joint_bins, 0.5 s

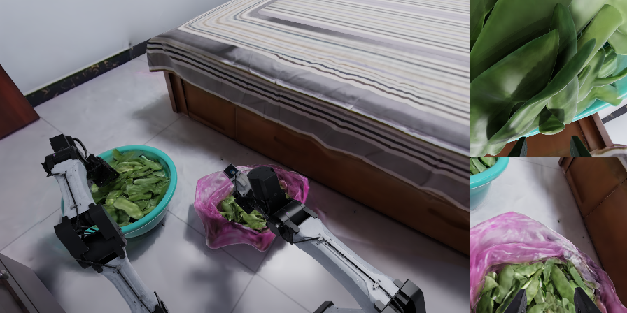R joints 37 77 67 -22 7 -21, 344 7 275, 75 41 -52, 63 -68 37, 41. L joints 37 119 118 -64 26 -110, 435 467 208, 57 -12 -81, 55 79 27, 37. Camera -88 12 890, 67 2 -75, 2 -100 0

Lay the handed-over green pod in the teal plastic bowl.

128 128 128 128 128 128 113 128 128 128 128 128 128 101
